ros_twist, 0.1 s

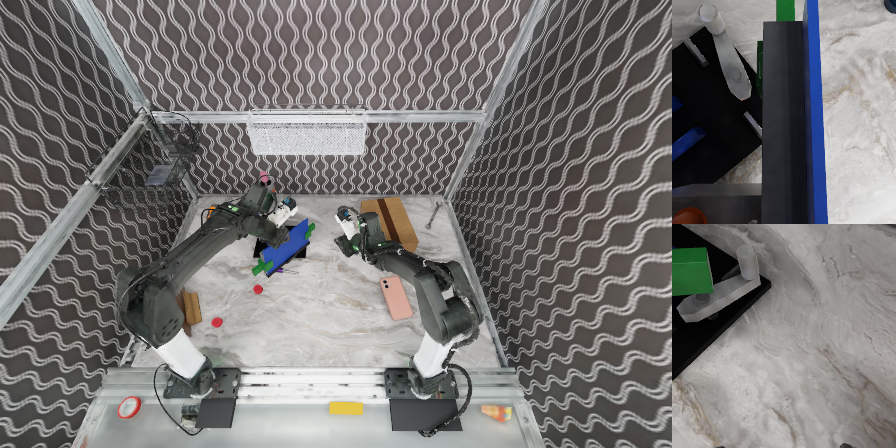R 428 -86 126, 61 52 -59, 63 -77 -3, 46. L 381 99 193, 37 -34 -87, -63 -78 4, 22. Camera -105 -61 883, 62 0 -79, 0 -100 1

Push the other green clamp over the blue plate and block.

right_twist: {linear: {x: 0.031, y: 0.051, z: -0.013}, angular: {x: 0.02, y: -0.05, z: 0.06}}
right_gripper: {position: 0.046}
left_twist: {linear: {x: 0.039, y: -0.007, z: 0.025}, angular: {x: -0.03, y: -0.08, z: 0.18}}
left_gripper: {position: 0.011}
